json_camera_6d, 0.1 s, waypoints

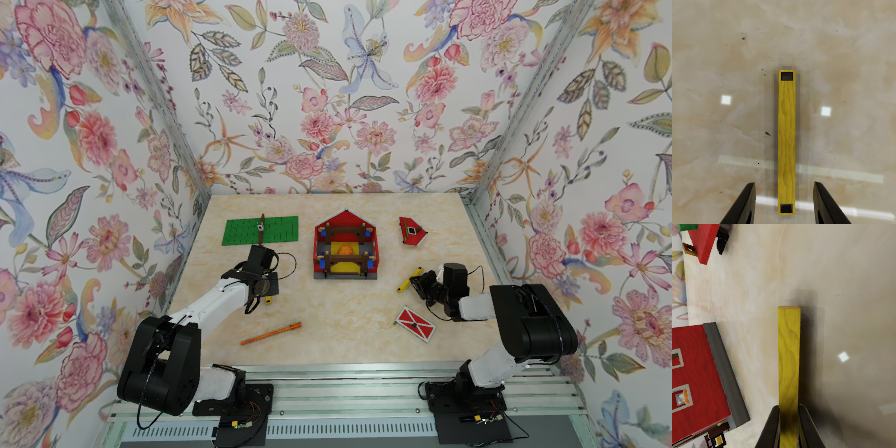R 265 194 960, -42 -12 90, 42 85 31, 10. L -225 195 893, -7 22 97, 99 -10 10, 35. Camera 872, 1 -65 -76
{"right": {"position": [0.265, 0.194, 0.960], "rotation": [0.807, -0.507, 0.303, 0.419, 0.853, 0.311], "gripper": 0.010}, "left": {"position": [-0.225, 0.195, 0.893], "rotation": [-0.114, -0.971, 0.209, 0.991, -0.096, 0.096], "gripper": 0.035}}

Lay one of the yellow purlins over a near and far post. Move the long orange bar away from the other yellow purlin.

{"right": {"position": [0.264, 0.191, 0.958], "rotation": [0.806, -0.510, 0.300, 0.417, 0.850, 0.323], "gripper": 0.000}, "left": {"position": [-0.225, 0.195, 0.893], "rotation": [-0.113, -0.971, 0.210, 0.991, -0.095, 0.094], "gripper": 0.036}}
